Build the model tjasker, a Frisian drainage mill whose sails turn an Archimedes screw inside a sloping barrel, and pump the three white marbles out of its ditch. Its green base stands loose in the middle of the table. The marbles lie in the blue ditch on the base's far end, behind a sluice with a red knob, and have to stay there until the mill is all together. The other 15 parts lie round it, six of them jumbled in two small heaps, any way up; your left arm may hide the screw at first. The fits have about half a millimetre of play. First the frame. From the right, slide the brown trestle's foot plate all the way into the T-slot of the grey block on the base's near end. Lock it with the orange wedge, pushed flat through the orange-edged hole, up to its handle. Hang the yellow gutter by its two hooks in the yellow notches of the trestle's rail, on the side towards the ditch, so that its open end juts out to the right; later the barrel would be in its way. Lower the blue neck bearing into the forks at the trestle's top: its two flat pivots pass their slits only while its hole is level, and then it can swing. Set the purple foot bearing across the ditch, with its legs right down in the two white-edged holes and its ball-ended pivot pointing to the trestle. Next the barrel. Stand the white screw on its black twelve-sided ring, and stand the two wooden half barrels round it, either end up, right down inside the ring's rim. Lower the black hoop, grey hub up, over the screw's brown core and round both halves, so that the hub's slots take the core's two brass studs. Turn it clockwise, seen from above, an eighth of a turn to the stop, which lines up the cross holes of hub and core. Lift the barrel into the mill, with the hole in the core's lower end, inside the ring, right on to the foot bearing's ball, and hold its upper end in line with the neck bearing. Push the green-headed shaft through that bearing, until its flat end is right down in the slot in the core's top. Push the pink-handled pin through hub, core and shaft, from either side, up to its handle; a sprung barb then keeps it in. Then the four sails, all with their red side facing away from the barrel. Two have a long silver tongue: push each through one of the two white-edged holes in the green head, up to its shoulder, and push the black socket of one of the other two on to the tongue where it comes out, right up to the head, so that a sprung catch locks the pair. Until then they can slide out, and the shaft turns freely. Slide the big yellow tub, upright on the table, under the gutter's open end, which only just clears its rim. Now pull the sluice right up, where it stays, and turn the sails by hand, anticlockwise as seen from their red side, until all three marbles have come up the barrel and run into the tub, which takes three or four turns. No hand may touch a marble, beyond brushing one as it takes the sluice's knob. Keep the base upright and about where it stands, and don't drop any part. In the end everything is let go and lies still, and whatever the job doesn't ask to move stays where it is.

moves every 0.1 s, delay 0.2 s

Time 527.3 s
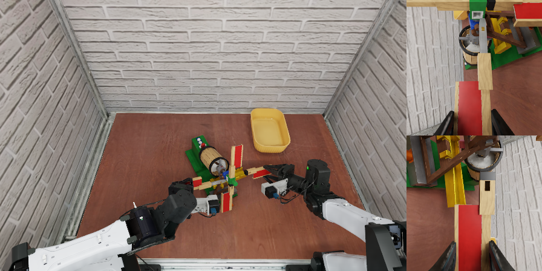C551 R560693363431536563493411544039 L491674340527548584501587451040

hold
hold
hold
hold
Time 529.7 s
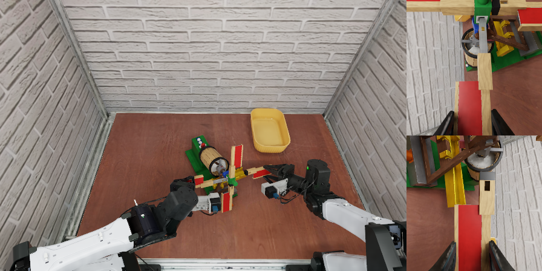C551 R560693363431536563493411544039 L492673341527548583500587450040

L507501500
L508501500
L509501500500500498500
L507501499
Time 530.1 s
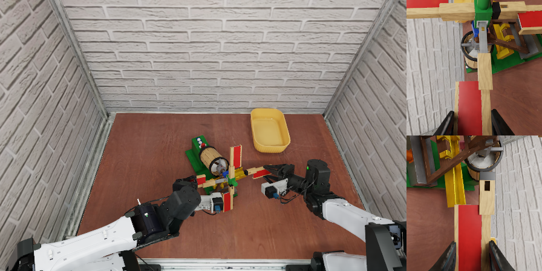C551 R560693363431536563493411544039 L494674342528548583500587450040

L508501498
L509500497500500497500
L511500497500500497500
L510500497500500497500
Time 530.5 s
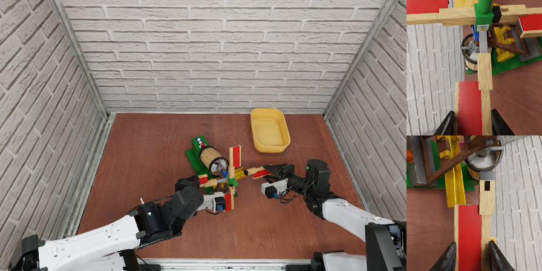C551 R560693363431536563493411544039 L496674342527548584500587450040

L511501498500501497500
L512501498500501496500
L514502499500501496500
L515502499499501496500
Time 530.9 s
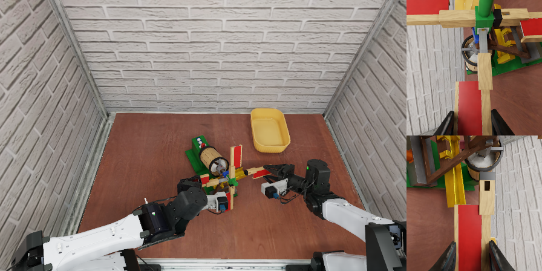C551 R560693363431536563493411544039 L497674342526547584501587451040

L515501499499502497500
L514501499499502497500
L514501499500502497500
L514502499500502497500
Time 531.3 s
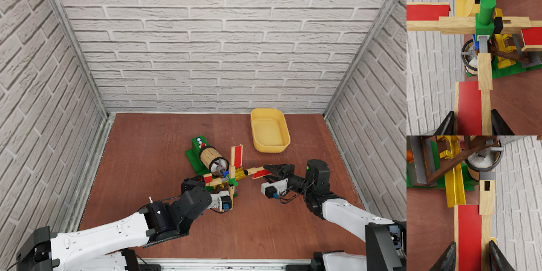C551 R560693363431536563493411544039 L500675343526547584502587451040

L512501498500502497500
L511501499499501498500
L510502499
L511502500
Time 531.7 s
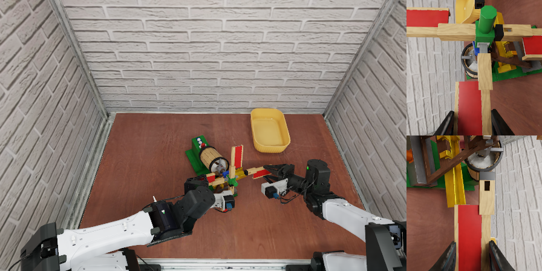C551 R560693363431536563493411544039 L502676344527547584502587451040

L511503500
L511503500
L511503500
L510501498
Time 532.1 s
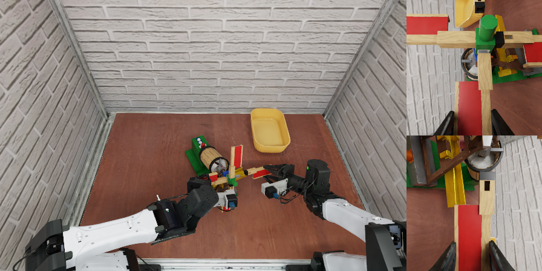C551 R560693363431536563493411544039 L504676345527547584502587451040

L510500497500502497500
L510501496499502497500
L511500496499503496500
L511500496499503496500
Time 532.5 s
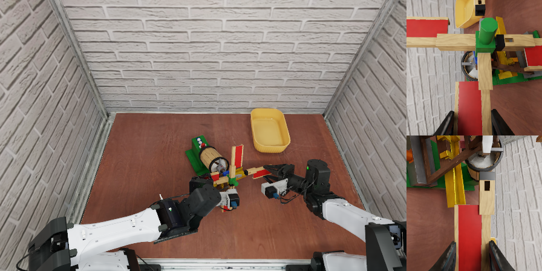C551 R560693363431536563493411544039 L506676345526547584502587451040

L511500496499503496500
L511500496499503496500
L511500496499503496500
L510500496499503496500
L510500497499503496500
L510500497499503496500
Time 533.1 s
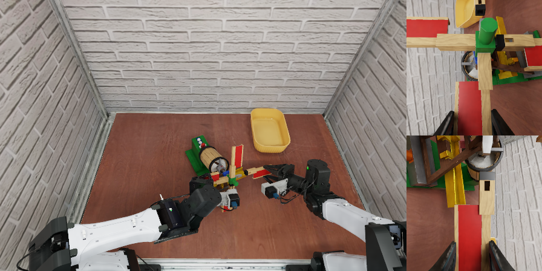C551 R560693363431536563493411544039 L506676345526546585502587452040

L510500497499503496500
R498501498500500501500 L510500497499503496500
R496501496499500503500 L510500497499503496500
R497501496499500503500 L510500497499503496500
R496500496499500504500 L510500497499503496500
R495498496500500505500 L510500497499503496500
R495498497500500505500 L510500497499503496500
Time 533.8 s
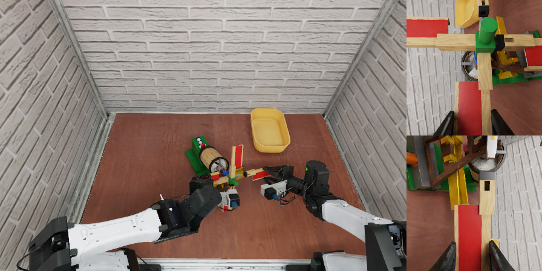C551 R559694362431537562494411546039 L506676345526546585502587452040

R495497497501500504500 L510500497499503496500
R495495499501500503500 L510500497499503496500
R496495499 L510500497499503496500
R498496500 L510500497499503496500
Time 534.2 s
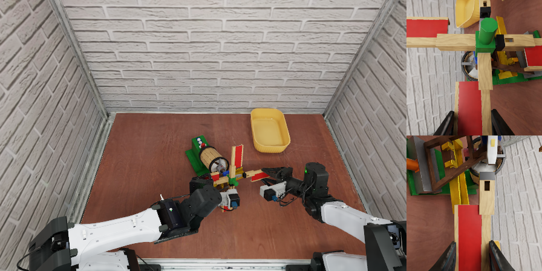C551 R558694360429535561496411546039 L506676345526546585502587452040

R500497501 L510500497499503496500
R500498501 L510500497499503496500
R500498501 L510500497499503496500
R500498501 L510500497499503496500
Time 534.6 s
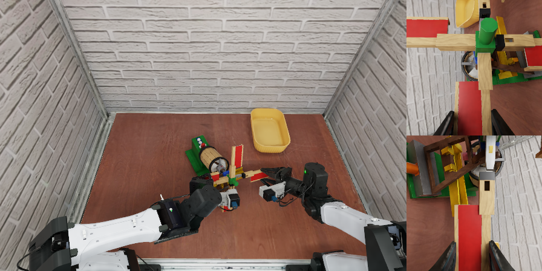C551 R557694360429535561496411546039 L506676345526546585502588452040

R500498501 L510500497499503496500
L510500497499503496500
L510500497499503496500
L510500497499503496500
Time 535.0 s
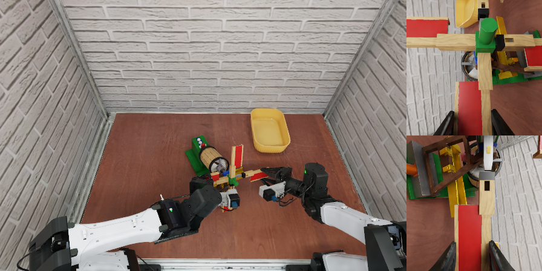C551 R557693360428534561497411546039 L506676345526546585502588452040

L510500497499503496500
L510500497499503496500
R499501501 L510500497499503496500
R498501500501501500500 L510500497499503496500
R496501500 L510500497499504496500
R496501499 L510500497499504496500
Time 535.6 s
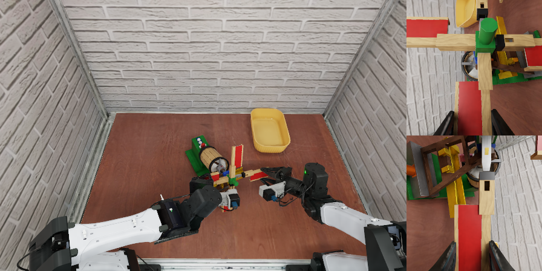C551 R556693360428533561498411545039 L506676345526546585502588452040

R495499500 L510500497499504496500
R495499499 L510500497499504496500
R495499499 L510500497499504496500
R495500498 L510500497499504496500
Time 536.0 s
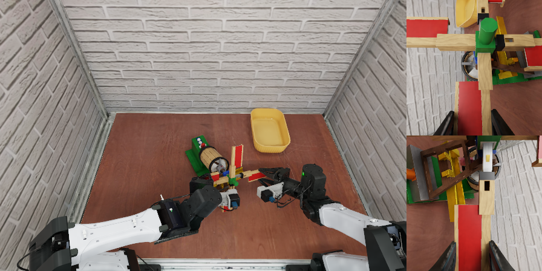C551 R555693359428532562498410545039 L506676345526546585502588452040

R494499497500500500500 L510500497499504496500
R494499496500499500500 L510500497499503496500
R493498496500498500500 L510500497499504496500
R494498496 L510500497499504496500
